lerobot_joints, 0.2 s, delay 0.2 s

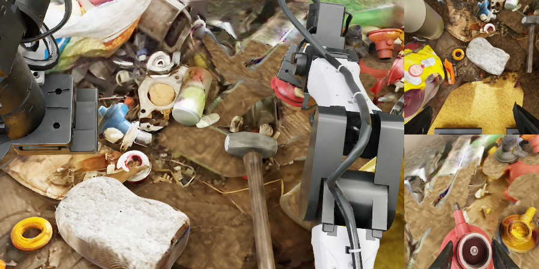R joints -10 149 133 -23 1 15, 679 -291 130, 77 -14 -62, -33 -92 -21, 43. L joints -16 78 100 -85 -6 -14, 276 113 348, 48 -1 -88, 0 -100 1, 92. Camera -125 -2 735, 72 -10 -69, -7 -100 6
{"right_j1.pos": -9.9, "right_j2.pos": 149.0, "right_j3.pos": 133.1, "right_j4.pos": -22.7, "right_j5.pos": 0.6, "right_j6.pos": 15.4, "right_grip.pos": 47, "left_j1.pos": -15.8, "left_j2.pos": 77.9, "left_j3.pos": 100.1, "left_j4.pos": -84.5, "left_j5.pos": -6.3, "left_j6.pos": -14.0, "left_grip.pos": 100}

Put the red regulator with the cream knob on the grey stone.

{"right_j1.pos": -9.8, "right_j2.pos": 147.1, "right_j3.pos": 133.6, "right_j4.pos": -22.9, "right_j5.pos": 0.8, "right_j6.pos": 15.4, "right_grip.pos": 0, "left_j1.pos": -15.8, "left_j2.pos": 77.9, "left_j3.pos": 100.1, "left_j4.pos": -84.5, "left_j5.pos": -6.3, "left_j6.pos": -14.0, "left_grip.pos": 100}
